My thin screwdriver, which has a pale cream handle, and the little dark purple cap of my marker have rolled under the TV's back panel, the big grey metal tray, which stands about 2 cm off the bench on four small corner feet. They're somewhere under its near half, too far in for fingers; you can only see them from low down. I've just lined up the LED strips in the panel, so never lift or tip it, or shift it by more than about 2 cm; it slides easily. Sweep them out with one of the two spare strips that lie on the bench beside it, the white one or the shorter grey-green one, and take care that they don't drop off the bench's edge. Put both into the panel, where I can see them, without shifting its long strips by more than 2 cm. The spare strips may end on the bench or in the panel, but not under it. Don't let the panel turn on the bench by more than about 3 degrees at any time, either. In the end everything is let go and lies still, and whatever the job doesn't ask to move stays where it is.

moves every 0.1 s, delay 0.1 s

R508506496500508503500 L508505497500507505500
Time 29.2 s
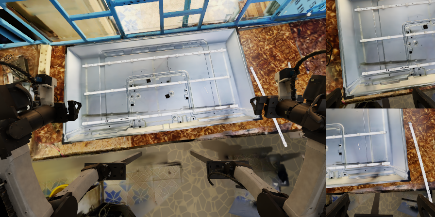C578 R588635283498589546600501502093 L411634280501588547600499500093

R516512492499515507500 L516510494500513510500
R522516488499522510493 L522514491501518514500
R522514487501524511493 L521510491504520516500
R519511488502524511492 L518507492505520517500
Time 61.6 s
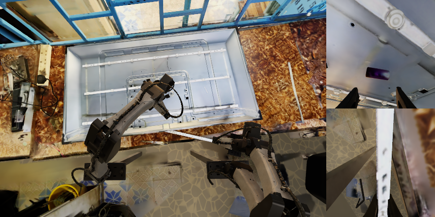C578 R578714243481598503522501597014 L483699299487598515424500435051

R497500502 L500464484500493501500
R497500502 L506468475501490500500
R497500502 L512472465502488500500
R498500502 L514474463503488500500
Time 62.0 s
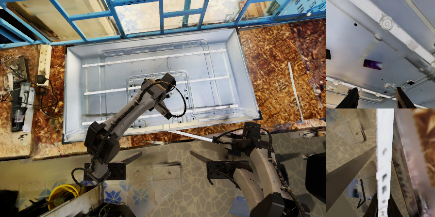C578 R578714243481598503524502597014 L484692294484598512430497429051

R498500501 L514479460504486500493
R498499501 L511484458504483500493
R498500501 L511487456504482500500
L508487468504485500500
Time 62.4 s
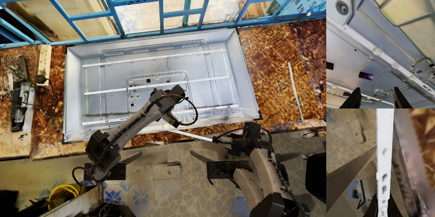C578 R577714244480598504524501597014 L490690281482598510438497422044

L509486469504485499495
L509486467505483499495
L511487460505482500500
L508486467504486500500
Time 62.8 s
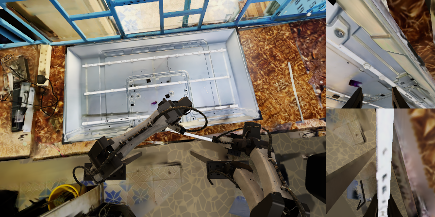C578 R577714244480598504524501597014 L494690273480597510447498415040

L509487466504485499500
L508488465504483499500
L510489460504481499500
L508489467503486499500
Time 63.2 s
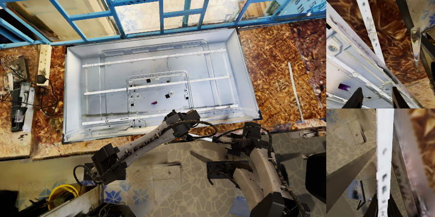C578 R577714244480598504524501597014 L499690262478597510458500409040

L506497470503485499494
L504503476503483499494
L503507478503483500500
L504511483503486499500
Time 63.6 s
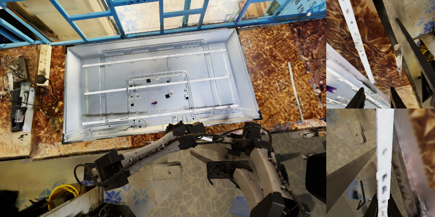C578 R577714244480598504524501597014 L501692253476597509472502404035

L504514488502489499500
L502516493502490500500
L502514496502492500500
L502513496502494500500
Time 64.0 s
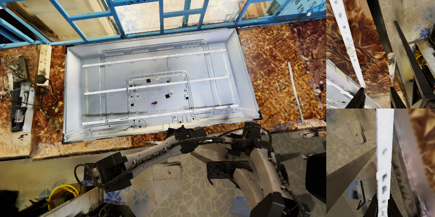C578 R577714244480598504524501597014 L502695250476597508480503402035

L502512496501495500500
L502511496501496500500
L502511495501496501500
L501510495501496501500
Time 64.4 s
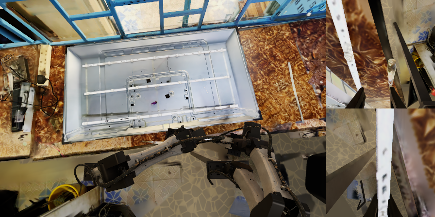C578 R577714244480598504524501597014 L502698250476597507484504401034

L501507495501497501500
L500505496
L500503497
L500502497
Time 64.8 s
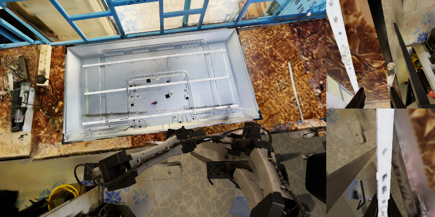C578 R577714244480598504524501597014 L503700249476597507487504401034

L499502497
L499502497
L499502497
L499501498
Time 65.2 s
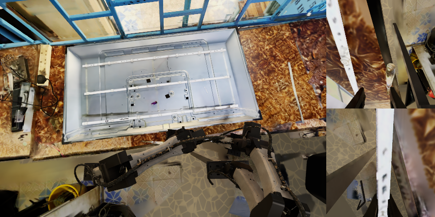C578 R577714244480598504524501597014 L503700249475597507487504401034

hold
hold
hold
hold
